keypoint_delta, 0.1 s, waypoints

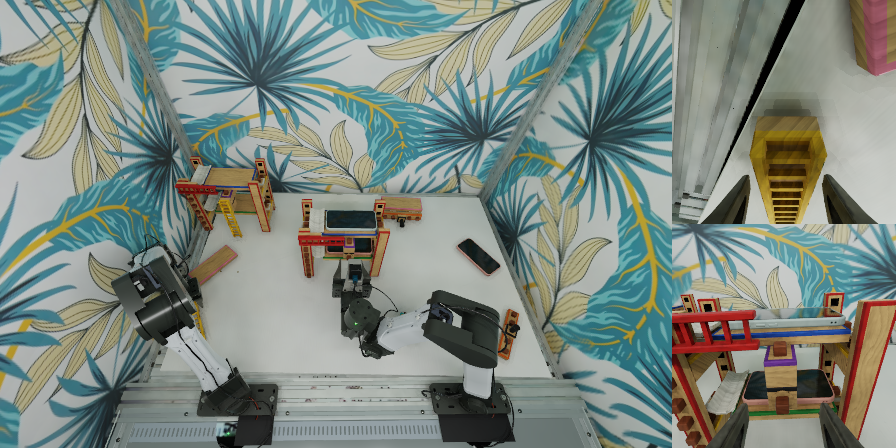R 53 708 420, 1 -4 100, 100 3 0, 53. L -436 872 356, 7 99 -14, 89 1 46, 53. Camera 896, 1 78 62, 100 -2 0

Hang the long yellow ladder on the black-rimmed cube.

R502500500493498499502499501 L500502502450499478545500527
